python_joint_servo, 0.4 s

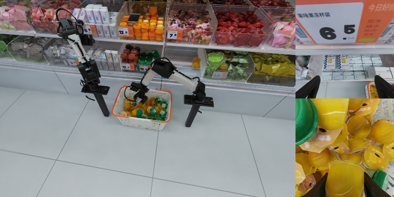R joints 81 156 95 -20 -1 -74, 74 62 184, 1 15 -99, 42 90 14, 59. L joints 41 40 65 -67 34 26, 192 442 686, 83 -2 -55, -2 -100 1, 94. Camera -677 -130 1198, 62 10 -78, 15 -99 -1
right.servo_j([1.405, 2.718, 1.653, -0.349, -0.013, -1.300])
right.gripper.move(0.059)
left.servo_j([0.713, 0.701, 1.129, -1.164, 0.593, 0.455])
left.gripper.move(0.094)

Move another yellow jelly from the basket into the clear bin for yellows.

right.servo_j([1.444, 2.253, 1.335, -0.454, 0.173, -1.066])
right.gripper.move(0.056)
